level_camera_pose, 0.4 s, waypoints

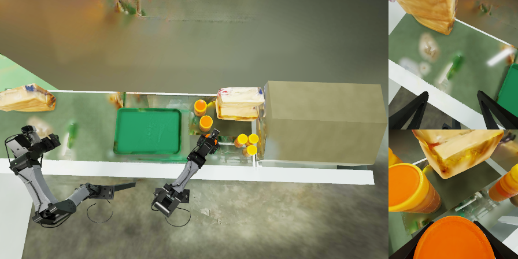R 118 1161 199, 39 71 59, 83 0 -56, 71. L -741 1022 162, -26 83 50, 89 0 45, 92. Camera 1262, 1 98 22, 100 -1 0
R530790300539571559583500444071 L315755291474583550589500545092

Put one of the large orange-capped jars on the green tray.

R529783299539571558583500444045 L315755291475583550589500545092
